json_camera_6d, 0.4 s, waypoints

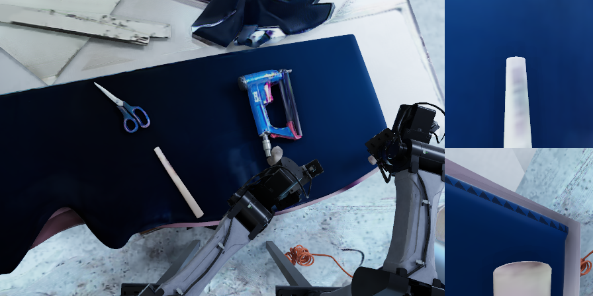R 428 10 769, 35 -1 94, 58 79 -21, 24. L 186 84 764, 60 -12 79, 46 86 -22, 15. Camera 931, -3 -16 -99
{"right": {"position": [0.428, 0.010, 0.769], "rotation": [0.738, -0.616, -0.276, 0.581, 0.787, -0.207], "gripper": 0.024}, "left": {"position": [0.186, 0.084, 0.764], "rotation": [0.654, -0.497, -0.570, 0.461, 0.860, -0.221], "gripper": 0.015}}

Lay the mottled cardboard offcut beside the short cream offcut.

{"right": {"position": [0.429, 0.011, 0.769], "rotation": [0.737, -0.616, -0.277, 0.580, 0.787, -0.208], "gripper": 0.000}, "left": {"position": [0.197, 0.070, 0.737], "rotation": [0.613, -0.460, -0.642, 0.456, 0.870, -0.188], "gripper": 0.000}}
